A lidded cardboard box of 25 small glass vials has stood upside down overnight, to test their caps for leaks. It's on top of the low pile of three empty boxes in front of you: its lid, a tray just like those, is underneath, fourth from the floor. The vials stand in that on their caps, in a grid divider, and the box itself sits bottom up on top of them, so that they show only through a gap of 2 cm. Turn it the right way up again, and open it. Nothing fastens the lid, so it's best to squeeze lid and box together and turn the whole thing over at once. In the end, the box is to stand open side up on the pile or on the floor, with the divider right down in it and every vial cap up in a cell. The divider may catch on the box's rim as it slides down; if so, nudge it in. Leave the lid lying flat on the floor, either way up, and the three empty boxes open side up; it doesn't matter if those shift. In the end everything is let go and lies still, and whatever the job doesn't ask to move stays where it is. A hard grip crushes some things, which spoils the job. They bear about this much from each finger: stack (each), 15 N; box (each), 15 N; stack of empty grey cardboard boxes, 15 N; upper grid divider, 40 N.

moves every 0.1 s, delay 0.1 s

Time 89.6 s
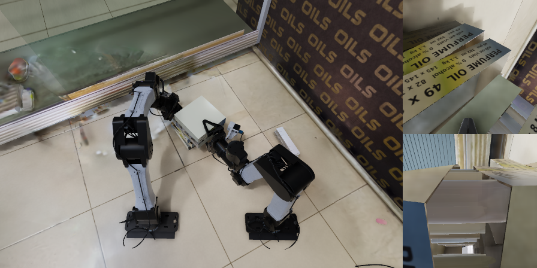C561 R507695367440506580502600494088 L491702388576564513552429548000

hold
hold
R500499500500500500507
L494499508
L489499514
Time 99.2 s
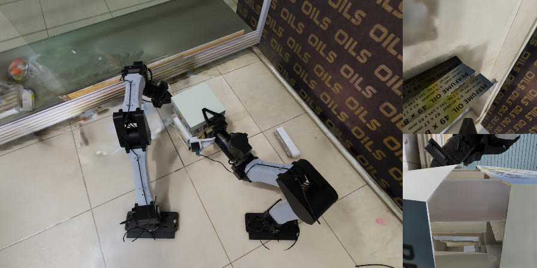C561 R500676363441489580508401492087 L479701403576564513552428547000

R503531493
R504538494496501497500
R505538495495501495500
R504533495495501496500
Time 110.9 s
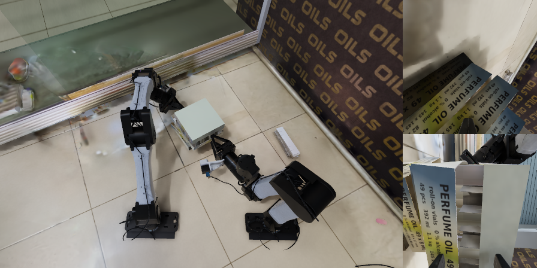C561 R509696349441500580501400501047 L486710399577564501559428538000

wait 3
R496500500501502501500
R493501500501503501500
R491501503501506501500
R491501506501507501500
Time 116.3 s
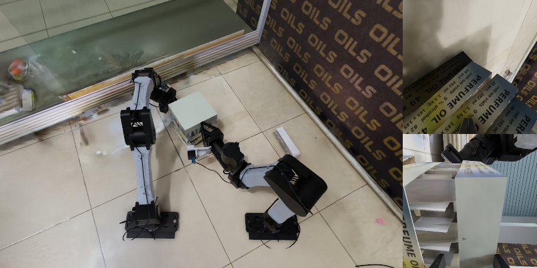C561 R499689360448499585501400500045 L486710399577564501559428538000

R501500500500501500495
R501501500500501500495
R501501500500501500495
R501502500500501500495
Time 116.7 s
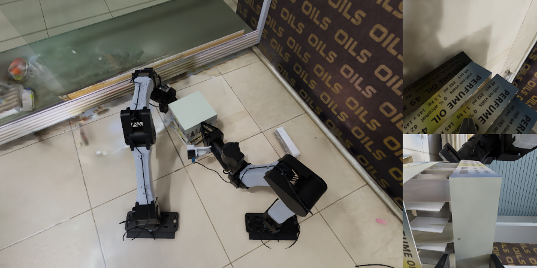C561 R499688360448498586502400499038 L486710399577564501559428538000

R501502500499500500495
R501503500499500499495
R501504500
R500504500
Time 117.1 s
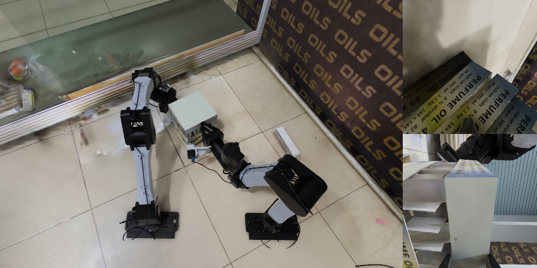C561 R499688360449498586502400499033 L486710399577564501559428538000

R500504500
R500503500 L498492503501498500500
R500503500 L496484505502497501500
R501503496 L492473507505494502500
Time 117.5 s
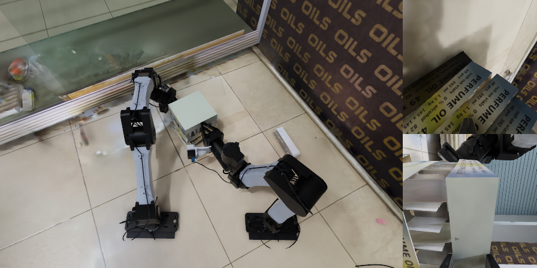C561 R499688360449498586502400499032 L486709399577564501558429539000

R501503492 L488464509509492502500
R502503491 L478462501514489500500
R504503490 L469458494520487497500
R504503490 L468461494520488497500
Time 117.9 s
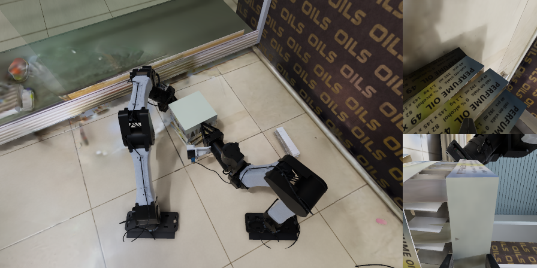C561 R499688360449498586502400499032 L485705397577564506556429543000

R503502492 L466462500525488495500
R502502494 L467467500527489494500
R502502494 L473474498523491494500
R501501497 L471469496524490495500
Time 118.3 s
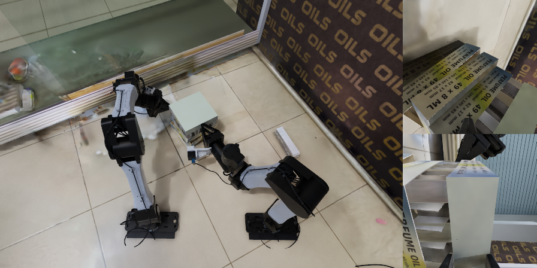C561 R500688359449499586501400499032 L474697391578558523546421541000

R500501499 L470464495527489495500
R500501501 L475467493525491495500
R499497502 L489469488522493497500
R499493503 L504473483520496499500
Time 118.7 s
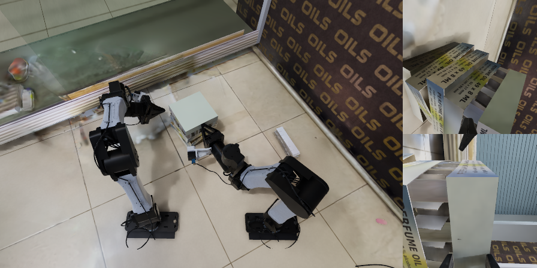C561 R500689359449500586501400500031 L466692386578548539536414536000

R497489502 L509479482516497500500
R496479503503498503500 L513480482514498501500
R497471503504499504500 L517482482513499502500
R497470503504499504500 L518486484511500502500
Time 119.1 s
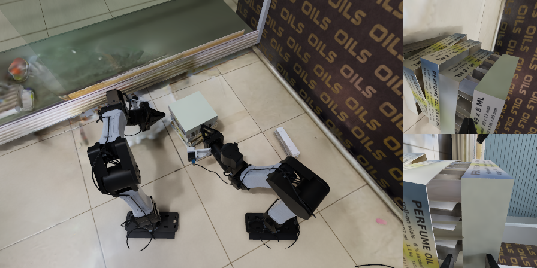C561 R500691359449505586497400504031 L469689377578544545532411532000

R497461503505499505500 L511487493511500502500
R498457502504498504500 L501488504511499502500
R508453506504501504500 L497491507510499502500
R518451511504504504500 L497492506509499502500
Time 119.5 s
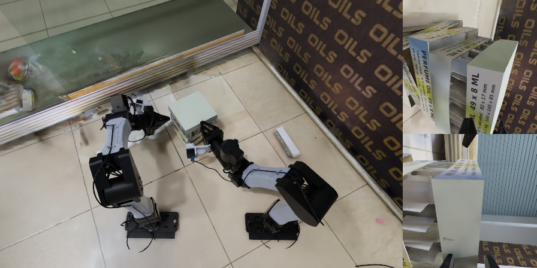C561 R500684360449503586498400502031 L473687373578543545532410530000

R517465510503504503500 L497492505509500502500
R522480513501506501500 L497492505509500503500
R528491515500507501500 L498492504508500502500
R537492520501510501500 L499492504507500502500
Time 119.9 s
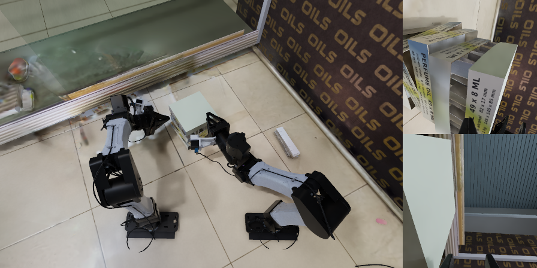C561 R506676364455501589500400501031 L473687373578542547532410528000

R526487513503507503500 L499494503505500502500
R526487512504506503500 L499496502503500501500
R529488513504507503500
R539488518504510503500
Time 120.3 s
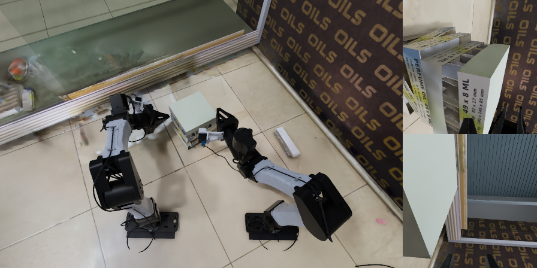C561 R516676370465503594499400503031 L473685374577541549534409523000

R528488512504507503500
R526488510504507502500
R529488512504507502500
R538489517504510502500
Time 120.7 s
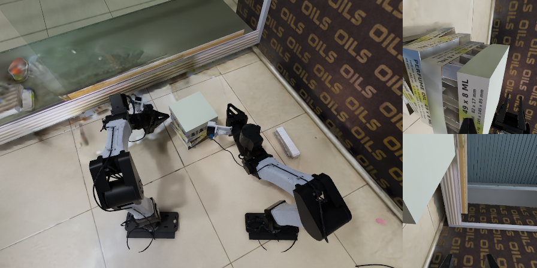C561 R526676375475503597499400503031 L473685374577541549534409523000

R541497518502511502500
R535505517500509501500
R528510515499508501500
R521519512497505501500
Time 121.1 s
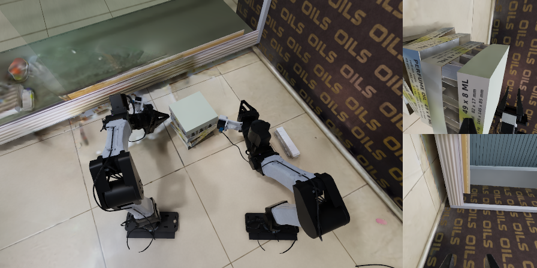C561 R540678381489505599499400505031 L473685374577541549534409523000

R515526508495504502500
R511524505496502502500
R509529502495502503500
R509531502495502503500
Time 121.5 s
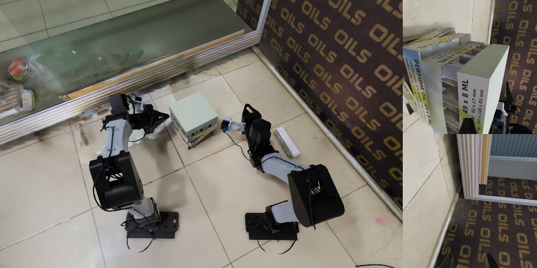C561 R545689383494515599497401515031 L473685374577541549534409523000

R507527502496501503500
R508528503496501503500
R507525503496501503500
R506523504497501504500
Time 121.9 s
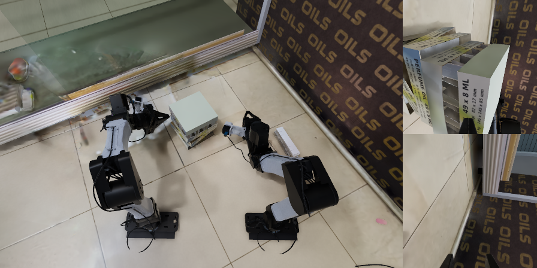C561 R549702383498526597497403526031 L473685374577541549534409523000

R503513503499500504500
R502509503501500504500
R500507503503500504500
R500509502503499504500
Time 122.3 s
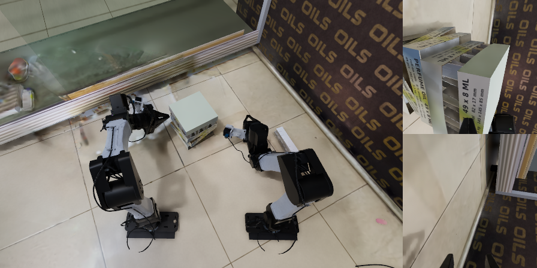C561 R550709383500532595497405532031 L473685374577541549534409523000

R501509502502499503500
R501501503504499504500
R499497504505499504500
R498498503505499504500
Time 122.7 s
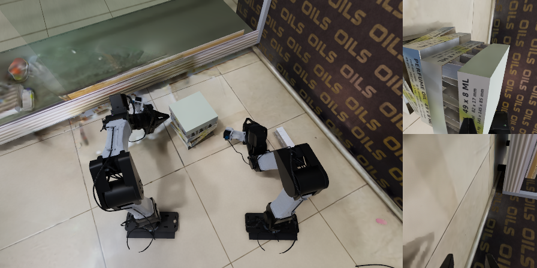C561 R551715383500534594497406534031 L473685374577541549534409523000

R498501502505499504500
R498502502504499503500
R498501502505499503500
R498496503505499504500
